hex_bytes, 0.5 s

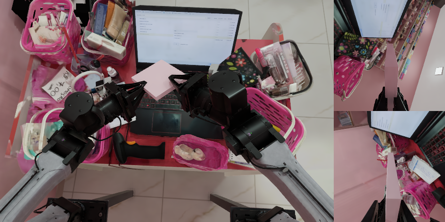R 4 566 238, -66 44 61, 18 88 -44, 32. L -80 585 239, 74 21 64, -15 -87 46, 9. Camera 860, -3 96 28, 100 3 0

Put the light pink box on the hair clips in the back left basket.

7FF80872D80B806801A9192989E7A67DE8E3806F6F
